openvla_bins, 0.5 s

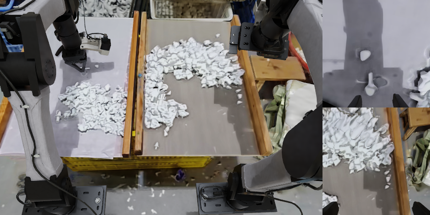R 238 -151 611, 3 11 99, 99 13 -4, 92. L -273 -148 778, 0 53 85, 19 83 -52, 39. Camera 1063, 3 -50 -87

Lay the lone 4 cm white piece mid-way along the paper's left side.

128 128 128 128 128 128 255 128 121 131 136 129 125 104
